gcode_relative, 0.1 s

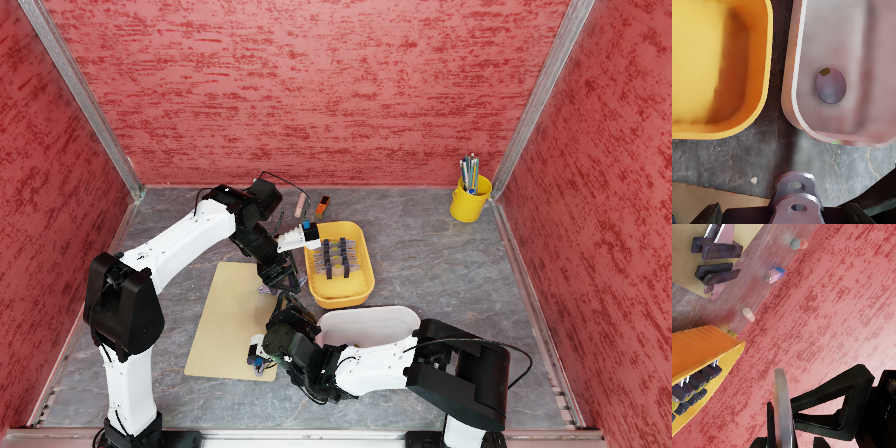R 266 40 151, 93 28 -25, 4 60 80, 18. L 308 28 165, -20 -53 -82, -91 -21 35, 58. Camera -128 -62 888, 63 0 -77, 0 -100 0

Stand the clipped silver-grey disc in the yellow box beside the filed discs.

T1 G91 G1 X0.0 Y0.0 Z0.0 A0.0 B0.0 C0.0 S18.0
T2 G91 G1 X0.0 Y0.0 Z0.0 A0.0 B0.0 C0.0 S17.3
